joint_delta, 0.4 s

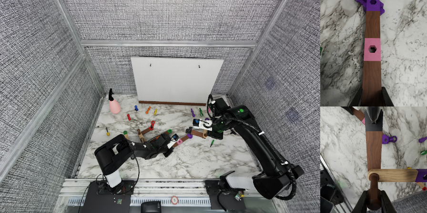R joints 22 76 87 -88 -1 -53, 222 -208 240, 20 10 -97, 95 -27 17, 20. L joints -53 100 39 14 2 3, 235 -20 19, 37 -57 -73, -84 -54 0, 26. Camera -124 59 886, 64 0 -77, 0 -100 0

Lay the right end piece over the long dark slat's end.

R473581504508499273480 L502509508491491497474
